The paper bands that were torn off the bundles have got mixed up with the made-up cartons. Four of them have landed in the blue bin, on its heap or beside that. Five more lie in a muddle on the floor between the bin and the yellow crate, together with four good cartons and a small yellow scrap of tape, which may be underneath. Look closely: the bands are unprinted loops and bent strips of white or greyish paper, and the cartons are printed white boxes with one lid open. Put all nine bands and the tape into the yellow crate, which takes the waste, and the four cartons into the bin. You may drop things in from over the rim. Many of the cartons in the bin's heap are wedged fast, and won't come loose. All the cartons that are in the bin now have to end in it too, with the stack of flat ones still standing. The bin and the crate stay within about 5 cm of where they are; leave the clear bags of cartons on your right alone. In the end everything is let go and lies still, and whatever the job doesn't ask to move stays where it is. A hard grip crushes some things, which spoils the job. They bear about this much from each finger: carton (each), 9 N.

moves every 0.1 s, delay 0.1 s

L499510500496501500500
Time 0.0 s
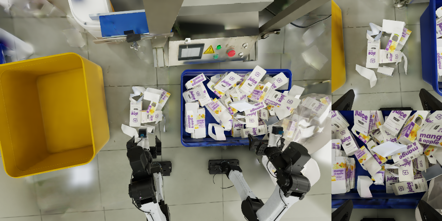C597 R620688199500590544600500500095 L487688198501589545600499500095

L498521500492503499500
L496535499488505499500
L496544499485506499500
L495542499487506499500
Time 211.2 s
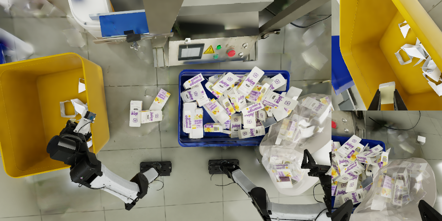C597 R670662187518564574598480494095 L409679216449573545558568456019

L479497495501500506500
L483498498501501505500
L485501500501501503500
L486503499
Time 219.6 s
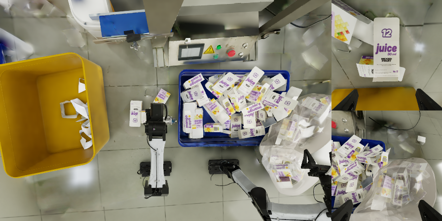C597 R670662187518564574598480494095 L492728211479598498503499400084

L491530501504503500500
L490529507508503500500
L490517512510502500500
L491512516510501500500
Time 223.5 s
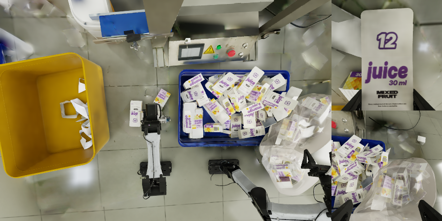C597 R670662187518564574598480494095 L487747212479598502499502400067

L501434499504497499500
L501430495507493498500
L501423491511488496500
L502420491514483495500
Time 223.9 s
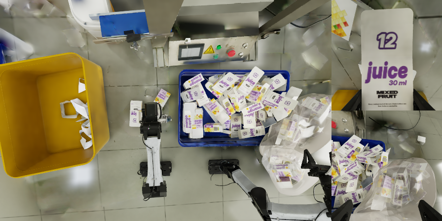C597 R670662187518564574598480494095 L486729214479597508502508400067

L503419491516481494500
L504420491516480493500
L504431490514482493500
L504441489512484493500
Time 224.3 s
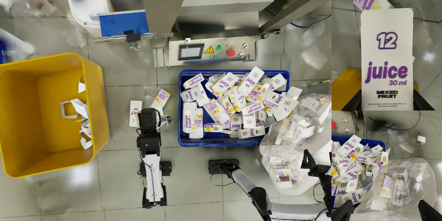C597 R670662187518564574598480494095 L486705216481596521519525405067

L504462488508489494500
L504477489505492496500
L503487491503495497500
L503487494504497498500
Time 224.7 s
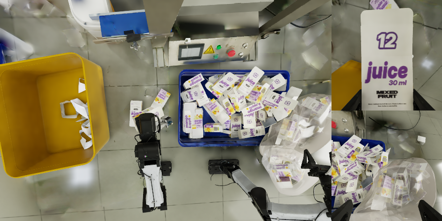C597 R670662187518564574598480494095 L486699214482596522528526408067

L503487496504498498500
L503487497505498498500
L502487498505498499500
L501489499504499499500
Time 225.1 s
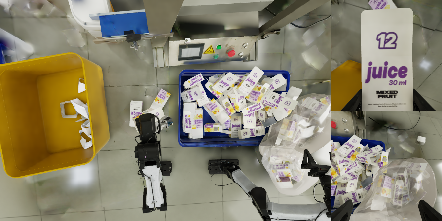C597 R670662187518564574598480494095 L487698213483596523529527408067

L500493500
hold
hold
L500502501
